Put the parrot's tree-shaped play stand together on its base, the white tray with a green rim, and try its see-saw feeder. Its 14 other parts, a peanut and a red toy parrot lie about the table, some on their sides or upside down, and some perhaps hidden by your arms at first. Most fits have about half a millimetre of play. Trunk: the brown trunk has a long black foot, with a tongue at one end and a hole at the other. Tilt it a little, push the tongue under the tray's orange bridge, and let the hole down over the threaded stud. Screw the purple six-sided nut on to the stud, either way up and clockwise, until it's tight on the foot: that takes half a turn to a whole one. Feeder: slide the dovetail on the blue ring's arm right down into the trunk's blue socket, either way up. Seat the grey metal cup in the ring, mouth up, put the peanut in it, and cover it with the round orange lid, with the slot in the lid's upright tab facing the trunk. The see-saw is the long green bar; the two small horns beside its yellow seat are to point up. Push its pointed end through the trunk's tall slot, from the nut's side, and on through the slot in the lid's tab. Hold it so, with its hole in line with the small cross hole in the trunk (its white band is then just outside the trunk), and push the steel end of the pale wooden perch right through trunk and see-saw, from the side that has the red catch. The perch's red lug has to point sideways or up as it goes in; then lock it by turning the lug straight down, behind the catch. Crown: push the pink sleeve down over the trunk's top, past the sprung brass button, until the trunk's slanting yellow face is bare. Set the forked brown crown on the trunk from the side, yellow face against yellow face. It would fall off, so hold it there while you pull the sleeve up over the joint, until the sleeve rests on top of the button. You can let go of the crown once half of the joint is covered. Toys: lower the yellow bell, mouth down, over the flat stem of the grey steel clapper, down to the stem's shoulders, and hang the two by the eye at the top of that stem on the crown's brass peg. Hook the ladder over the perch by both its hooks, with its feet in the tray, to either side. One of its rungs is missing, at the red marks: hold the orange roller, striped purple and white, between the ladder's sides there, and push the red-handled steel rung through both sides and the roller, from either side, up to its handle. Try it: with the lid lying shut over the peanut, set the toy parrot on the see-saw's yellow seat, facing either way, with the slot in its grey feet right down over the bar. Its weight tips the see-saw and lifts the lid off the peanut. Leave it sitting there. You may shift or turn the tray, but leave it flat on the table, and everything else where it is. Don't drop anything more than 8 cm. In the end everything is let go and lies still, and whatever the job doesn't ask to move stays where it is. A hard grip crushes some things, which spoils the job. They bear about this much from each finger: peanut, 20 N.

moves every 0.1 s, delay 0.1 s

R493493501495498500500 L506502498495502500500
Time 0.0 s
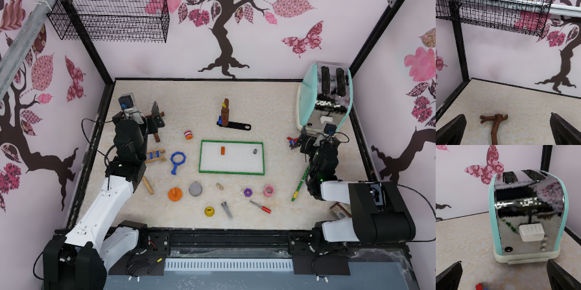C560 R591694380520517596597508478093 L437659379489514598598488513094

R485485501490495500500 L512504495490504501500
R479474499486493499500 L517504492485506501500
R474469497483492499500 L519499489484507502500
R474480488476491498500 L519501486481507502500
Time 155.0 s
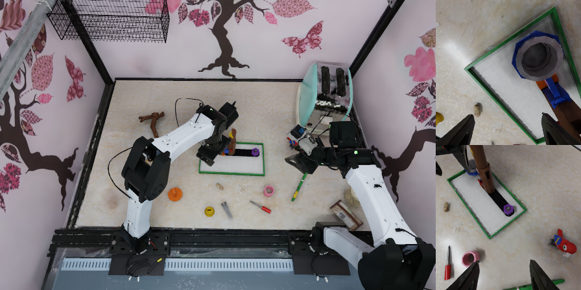C560 R560686350449574543565500576056 L497710357504600500558498581070

L504502469499499502476
L509503470500500501495
L509505473
L507507474500499501500
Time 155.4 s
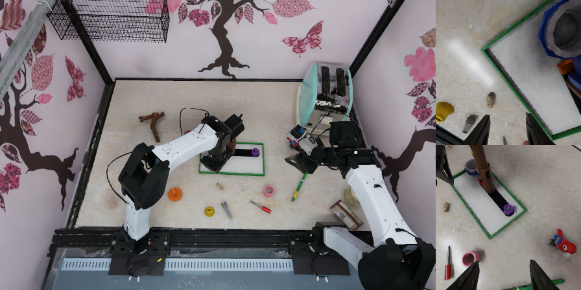C560 R560686350449574543565500576056 L498711347501600499559500581040

L505505482
L504506487
L502507490501499500500
L501508490
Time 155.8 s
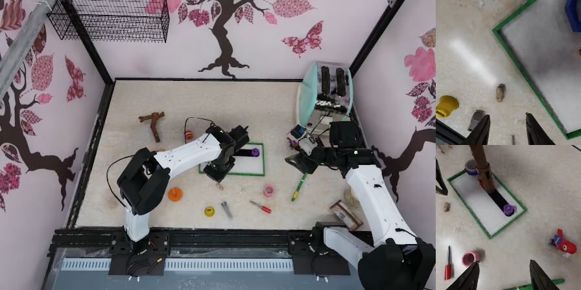C560 R560686350449574543565500576056 L500713340500600499560501580040

L502507491
L503506493
L502505494
L502505494
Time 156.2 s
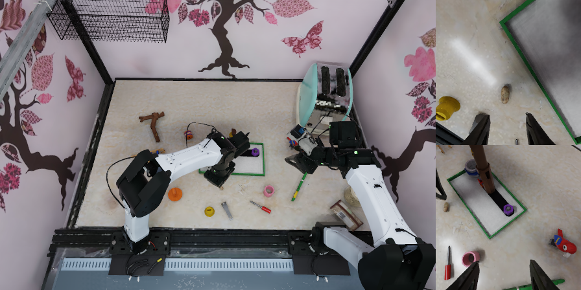C560 R560686350449574543565500576056 L500716337500600499559501580040

L501505493
L501504494
L500502497
hold
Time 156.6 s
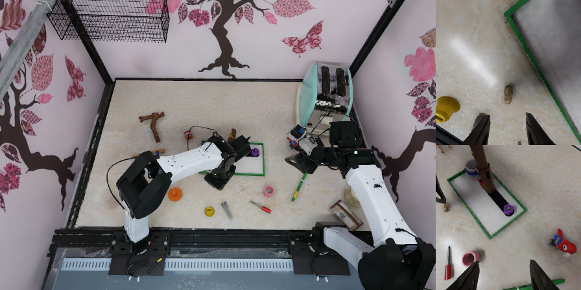C560 R560686350449574543565500576056 L501717335500600499559501581040

hold
L499499499
L498499498
L498499499
L498500499
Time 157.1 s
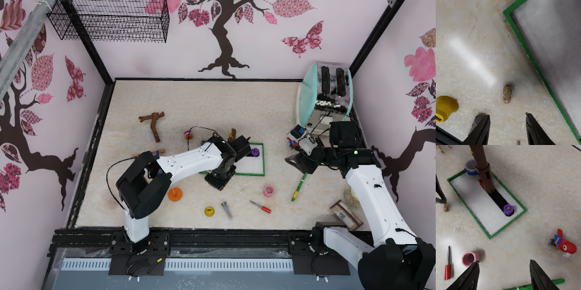C560 R560686350449574543565500576056 L501717335500600500559500581040

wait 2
L499505500498501500500
L498510500497501499500
L499516500496501499500
L500519501496502498500
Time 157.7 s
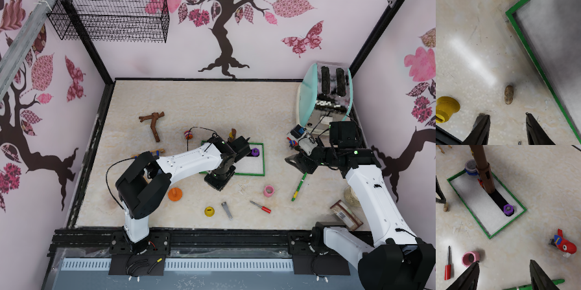C560 R560686350449574543565500576056 L501718335500600499559500581040

L502519502496502498500
L502520501496502498500
L502520500497502499500
L502520500497502499500
